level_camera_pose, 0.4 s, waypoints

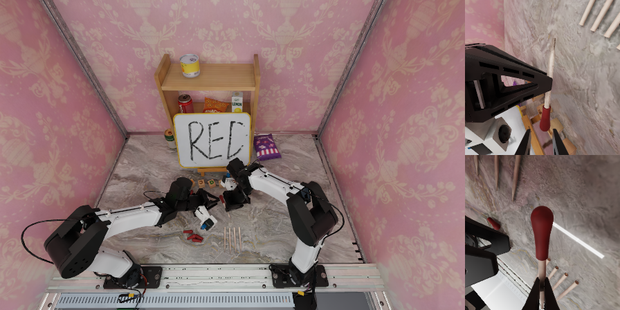R -24 790 352, -45 87 -19, 80 49 36, 5. L -73 772 377, 78 53 32, -47 84 -26, 23. Camera 874, 0 78 63, 100 1 0
R494698338455587481580549536005 L482693344578553532453584474023

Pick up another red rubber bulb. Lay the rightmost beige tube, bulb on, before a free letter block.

R493698339455588483581548534000 L472695339556575535452564440022
